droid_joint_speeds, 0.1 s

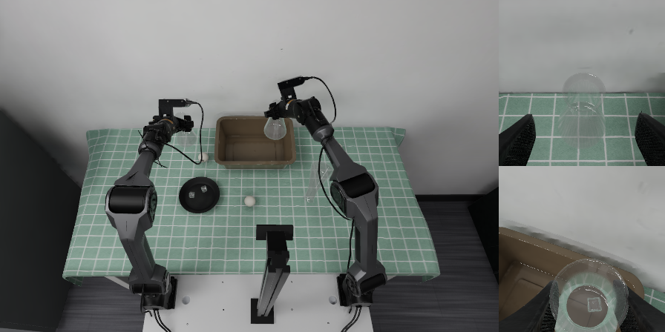R joints 23 122 -118 1 44 0, 553 -80 228, 66 26 -70, 36 -93 -1, 42. L joints -1 107 -82 -10 19 8, 535 277 186, 76 -2 -65, -2 -100 1, 76. Camera -166 30 1013, 52 -1 -85, -1 -100 0

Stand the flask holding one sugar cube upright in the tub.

[0.01, -0.01, 0.03, -0.01, -0.02, 0.01, 1.00, 0.00, 0.00, 0.00, 0.00, 0.01, 0.00, 0.24]
